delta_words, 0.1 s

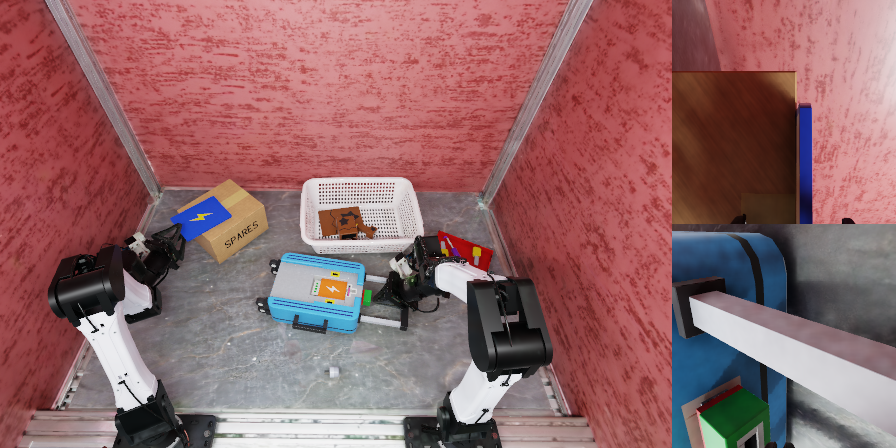R 122 822 436, -67 73 11, 72 68 -12, 0. L -427 773 612, 29 1 96, 0 -100 1, 37. Camera 882, 1 77 64, 100 -1 0

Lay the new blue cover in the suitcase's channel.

R right 0 tipaway 0 L right 7 up 3 away 6 tipaway 1 cw 2 close 1
